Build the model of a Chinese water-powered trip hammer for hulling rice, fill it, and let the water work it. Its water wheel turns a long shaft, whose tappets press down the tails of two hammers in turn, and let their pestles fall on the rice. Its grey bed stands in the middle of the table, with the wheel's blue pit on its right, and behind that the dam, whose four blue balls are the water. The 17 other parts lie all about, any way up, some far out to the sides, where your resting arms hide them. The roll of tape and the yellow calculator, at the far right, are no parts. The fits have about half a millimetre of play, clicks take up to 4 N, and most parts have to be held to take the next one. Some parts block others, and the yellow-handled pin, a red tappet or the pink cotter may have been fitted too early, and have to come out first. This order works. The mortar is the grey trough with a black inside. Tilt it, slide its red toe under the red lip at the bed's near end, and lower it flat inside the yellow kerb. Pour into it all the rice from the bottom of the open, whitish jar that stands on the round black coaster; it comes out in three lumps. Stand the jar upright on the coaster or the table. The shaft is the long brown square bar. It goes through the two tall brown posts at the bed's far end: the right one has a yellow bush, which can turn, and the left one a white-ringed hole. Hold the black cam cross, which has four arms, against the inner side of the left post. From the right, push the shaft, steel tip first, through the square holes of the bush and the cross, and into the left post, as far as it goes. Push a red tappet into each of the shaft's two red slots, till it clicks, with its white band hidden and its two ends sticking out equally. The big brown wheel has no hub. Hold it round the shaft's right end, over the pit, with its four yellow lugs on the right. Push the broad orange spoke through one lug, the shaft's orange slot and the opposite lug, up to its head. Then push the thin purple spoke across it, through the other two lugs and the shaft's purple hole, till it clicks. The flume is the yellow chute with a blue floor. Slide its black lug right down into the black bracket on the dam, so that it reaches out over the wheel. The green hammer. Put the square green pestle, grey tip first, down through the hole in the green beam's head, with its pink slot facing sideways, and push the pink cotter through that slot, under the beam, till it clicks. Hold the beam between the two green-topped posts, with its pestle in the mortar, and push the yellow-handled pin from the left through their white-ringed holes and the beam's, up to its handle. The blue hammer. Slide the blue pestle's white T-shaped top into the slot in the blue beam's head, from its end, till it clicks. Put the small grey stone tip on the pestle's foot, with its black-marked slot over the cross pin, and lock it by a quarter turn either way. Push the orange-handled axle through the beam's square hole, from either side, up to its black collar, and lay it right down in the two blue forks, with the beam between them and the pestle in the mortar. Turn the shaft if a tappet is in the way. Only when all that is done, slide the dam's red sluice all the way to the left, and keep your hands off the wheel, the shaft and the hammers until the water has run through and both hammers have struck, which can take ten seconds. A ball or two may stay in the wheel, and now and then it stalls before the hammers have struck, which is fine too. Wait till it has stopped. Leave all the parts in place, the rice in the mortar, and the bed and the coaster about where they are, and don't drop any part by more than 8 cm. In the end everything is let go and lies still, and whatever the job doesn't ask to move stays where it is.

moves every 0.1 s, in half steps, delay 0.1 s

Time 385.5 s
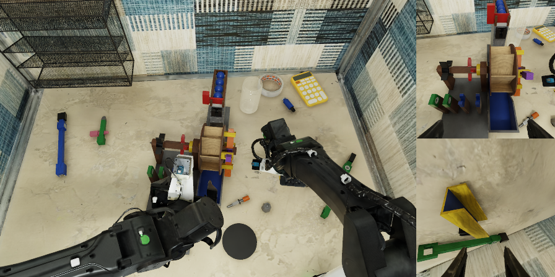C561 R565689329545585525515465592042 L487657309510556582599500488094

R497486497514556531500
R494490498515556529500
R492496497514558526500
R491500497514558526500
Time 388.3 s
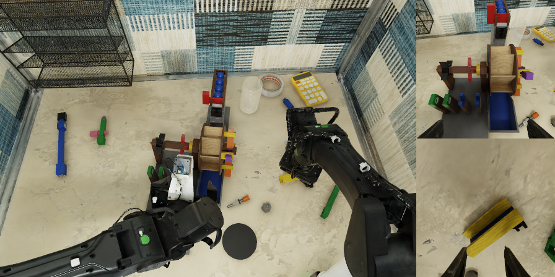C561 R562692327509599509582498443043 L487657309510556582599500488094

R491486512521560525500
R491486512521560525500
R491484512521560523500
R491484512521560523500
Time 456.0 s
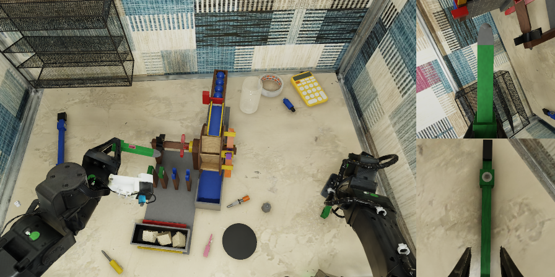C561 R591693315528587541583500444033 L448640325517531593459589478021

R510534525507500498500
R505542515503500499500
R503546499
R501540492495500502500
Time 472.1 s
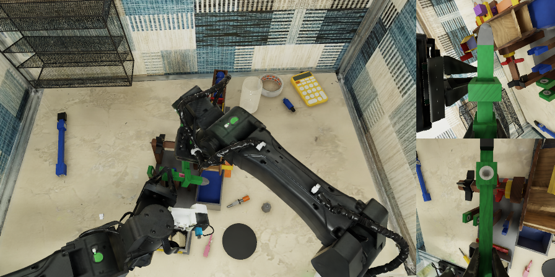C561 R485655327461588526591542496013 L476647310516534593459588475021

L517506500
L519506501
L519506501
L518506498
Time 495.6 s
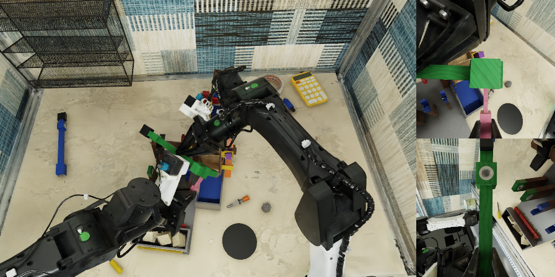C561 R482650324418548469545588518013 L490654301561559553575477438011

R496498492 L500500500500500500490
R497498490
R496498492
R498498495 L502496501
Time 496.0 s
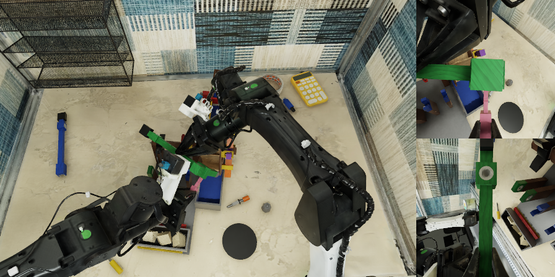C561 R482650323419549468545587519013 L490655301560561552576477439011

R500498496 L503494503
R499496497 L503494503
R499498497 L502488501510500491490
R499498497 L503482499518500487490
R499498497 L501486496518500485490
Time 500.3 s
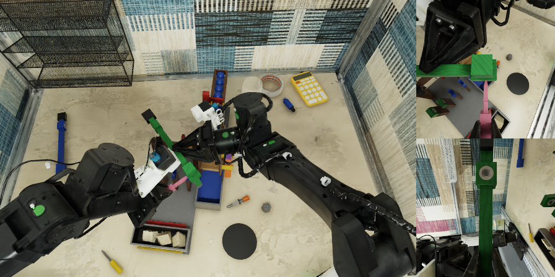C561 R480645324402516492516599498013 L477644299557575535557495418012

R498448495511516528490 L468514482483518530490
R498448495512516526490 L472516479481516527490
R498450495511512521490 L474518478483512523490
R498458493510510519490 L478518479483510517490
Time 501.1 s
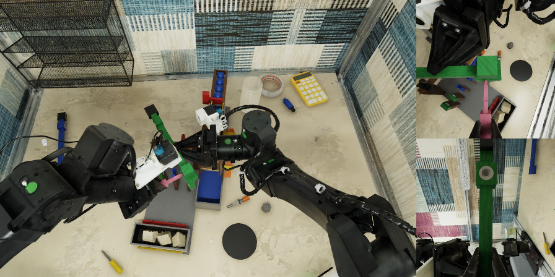C561 R480643324400504501504600495013 L474641300549582529548502412012

R500470489512504509490 L488518485486502510490
R500472489512504509490 L488518485485502507490
R501472492512504509490 L488522485484500509490
R503472492512506509490 L489522483484500509490
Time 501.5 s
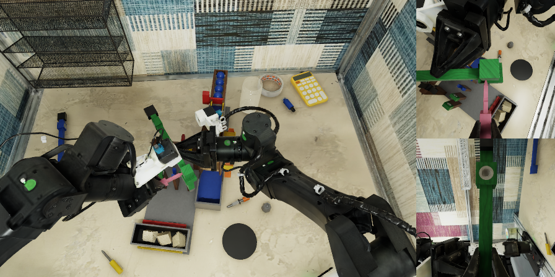C561 R479643323400503501503600495013 L474640301549582529547503412011

R502474494510504508490 L489522483485500507490
R501474496509502505490 L489520483486500508490
R499476497509500505490 L488522485488500508490
R499478497507500505490 L490522488490500509490
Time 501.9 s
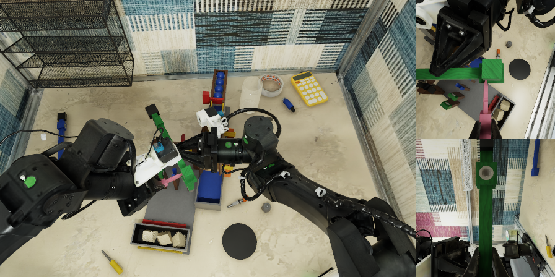C561 R480642323400501503501600497013 L474640300549583527547501412011

R500480500505500504490 L490524488490500509490
R500482500505500504490 L491522490491500507490
R500482500505500504490 L491522490491500507490
R500484500505500504490 L489512490490500509490
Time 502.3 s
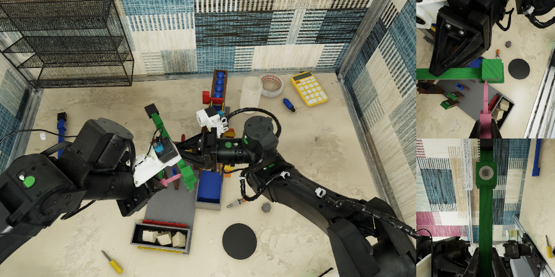C561 R480642322400501503501600497013 L474639300550583526547500412011

R500484500 L488502487490500511490
R500488500 L490490492490500509490
R500494500 L491484495493500508490
L481490493495498507490
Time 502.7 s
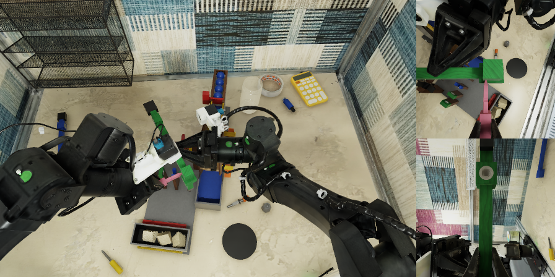C561 R480639322400499503499600500013 L474637300549584524546498411011

R500508504 L474498490498498506490
R500512506 L476502491
R500512506 L479500492
R500512506 L489506496506500502490
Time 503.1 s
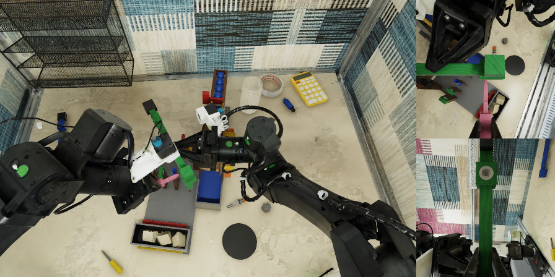C561 R480638322400498503498600501013 L472637298546586520547496412011

R501520503495500496490 L502502505512500496490
R501524503496500494490 L507496509514500492490
R499524502496500494490 L510488512517500489490
R500522500495500496490 L512482513519500488490
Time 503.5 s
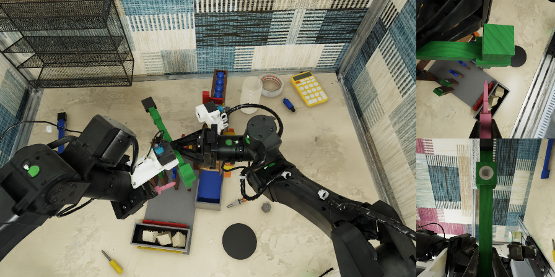C561 R479637322400497503497600501013 L471642297542589517547494412011

R500520500495500496490 L511484510518500487490
R500518500 L511482510517500489490
R500518500 L513482511517500489490
R500516500 L515484510514502490490
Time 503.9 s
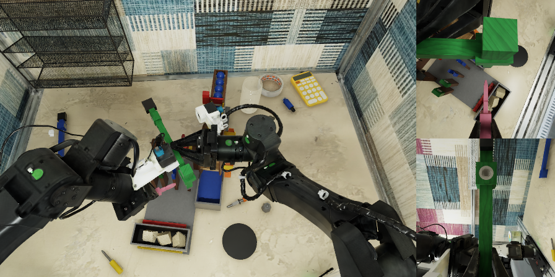C561 R479638322400498503498600501013 L471645297542589517547495412011

R500514500 L514484509514500490490
R500512500 L514478509514500490490
R499508502 L514476509514502490490
R499506502 L514474509515500488490
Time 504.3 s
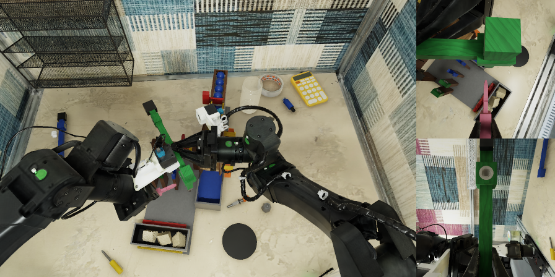C561 R479639322400499503499600500013 L471646297542589517547495412011

R499504502 L514474509515500488490
L514474509515500488490
L510476508514500492490
L508482507509500493490
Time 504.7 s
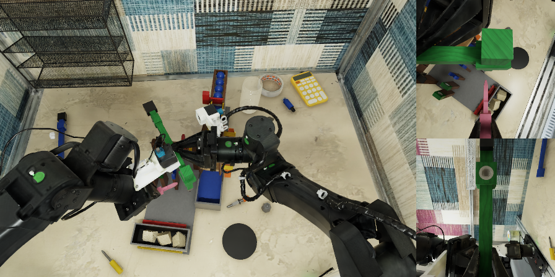C561 R479640322400499503499600499013 L472644298544587520547497412011

L504492506506500496490
L503498503
hold
hold
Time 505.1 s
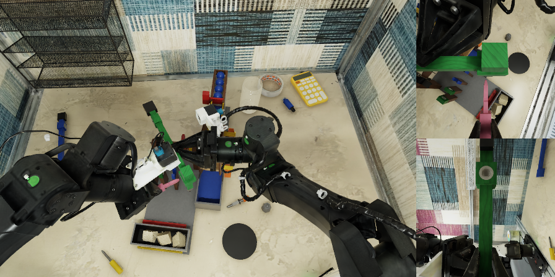C561 R479640322400499503499600499013 L473643299546586523547499412011

hold
hold
L503500499501498498490
L507498498502496494490
L507498494505496493490
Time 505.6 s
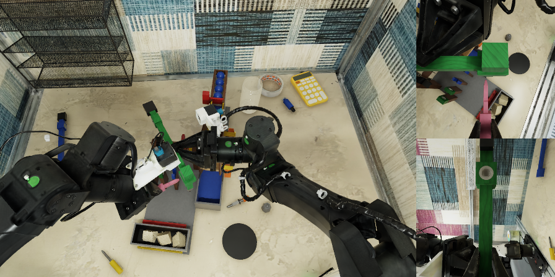C561 R479640322400499503499600499013 L473643298547585524547499412011

L507500492505496493490
L504498495504498495490
L504498500
L505498504
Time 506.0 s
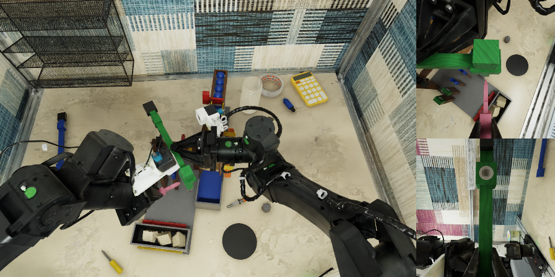C561 R479640322400499503499600499013 L473643297549584525548499412011

L503500503
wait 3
R496498499
R492498497
R491498497
R488498498
R484498496
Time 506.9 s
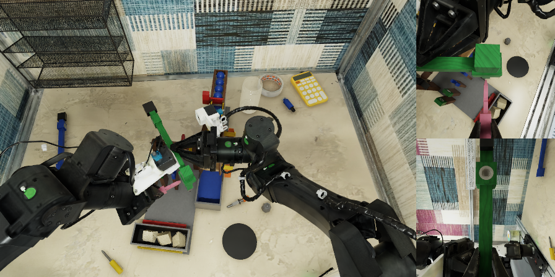C561 R479640322400499502499600499013 L473643297549583526548499413011

R484496496
R485494494
R482494491
R500500500 L504500500
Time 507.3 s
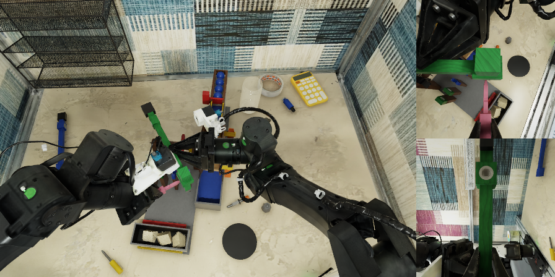C561 R478640321400500503500600499013 L473643297548584527549500413011

R500500500 L506498500
R505500504 L506496502
L506496502
L506496502
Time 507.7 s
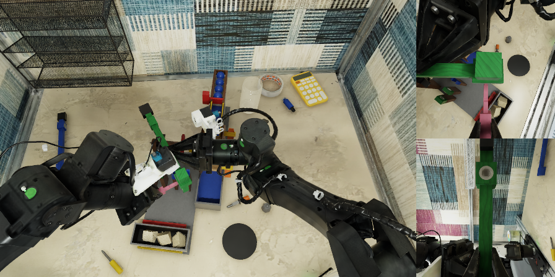C561 R477640321400499502499600499013 L473643297548584526549499413011

L504498501
L504498501
L504498501
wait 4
R497502501
R495500502
R493500502
R489500500
R487498500
R487498500
R484498498
R481498495
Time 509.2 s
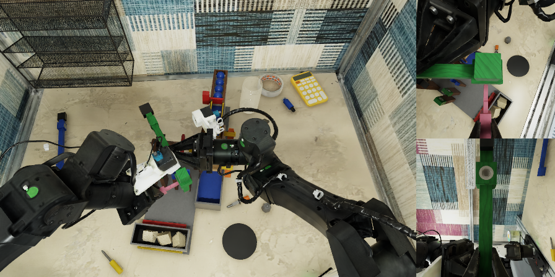C561 R477640321400499503499600499013 L473643297548584526549499413011

R482498496 L500496500
R486496497 L502496501
R490498498 L501496503
R491498501 L501496503
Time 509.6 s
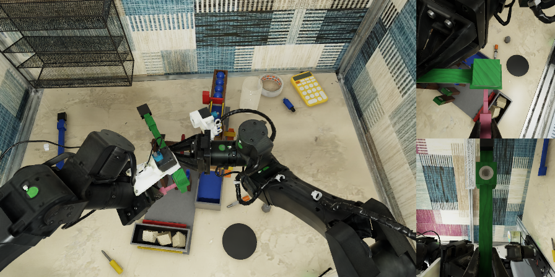C561 R476640320400499503499600499013 L473644297548584525548499413011

R491498501 L501496503
R491498501 L501496503
R494498500 L501496503
R496498500 L501496503
R497498501 L501496503
R497498501 L501496503
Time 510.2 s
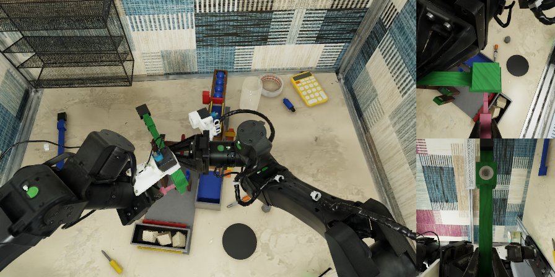C561 R475640320400499503499600499013 L473644297548584525548499413011

R497498501 L502496501
R497496501 L502496501
R499496502 L502496501
R500496500 L502496501
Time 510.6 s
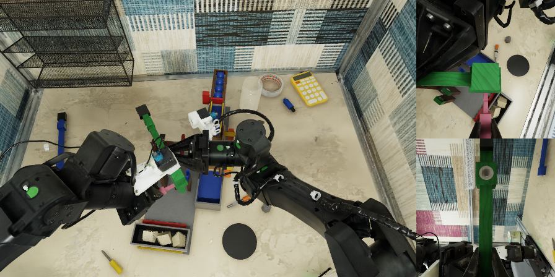C561 R475640320400500503500600498013 L473644297548584526549499413011

L502496501
R500496500 L502496501
L502496501
hold
L502496501
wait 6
R498496499
L504498501
R499496497 L503498503
R497498497 L505498504
R495498496 L507498505
R496498494 L509498503
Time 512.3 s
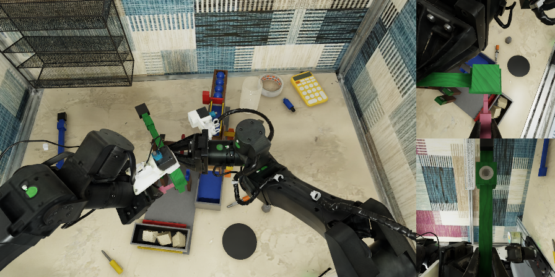C561 R475640320400499503499600499013 L473643297548584526549499413011

R498500495 L511500504
R498504495 L512502507
R498504495 L512502507501500498490
R498504495 L515502506
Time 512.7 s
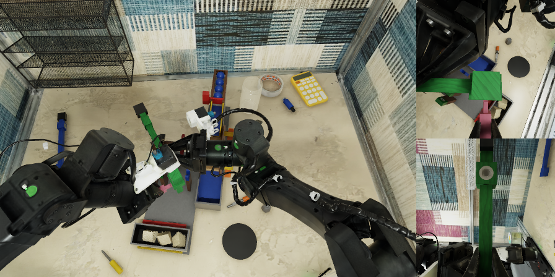C561 R474639320400499503499600500013 L473643298548583527549499413011

R498504493 L515502506
R498504493 L515502506
R496504492496498499490 L517502506
R495504492 L518500509
R495504490 L519500507
R495504490 L519500507
R495504490 L519502507
